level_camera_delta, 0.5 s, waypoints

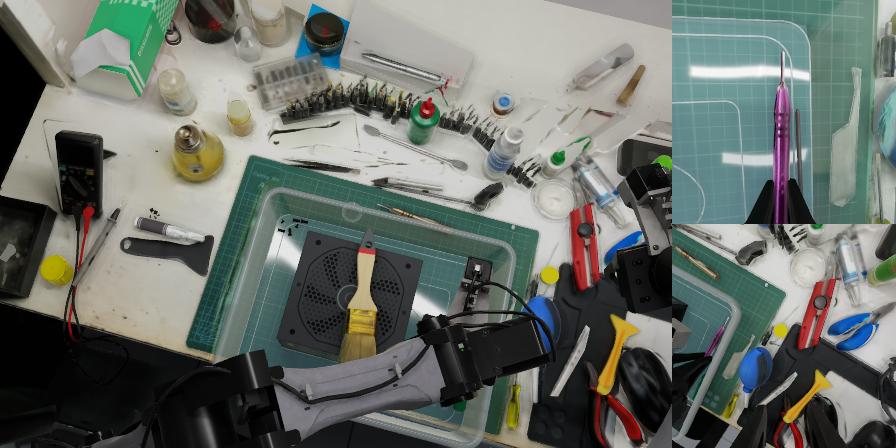R 333 785 186, -16 95 26, 97 10 24, 31. L 168 942 130, 22 93 29, 95 -13 -28, 10. Camera 963, 0 96 29, 100 0 0

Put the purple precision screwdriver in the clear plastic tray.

R499513503498498506499 L498511502503497501515
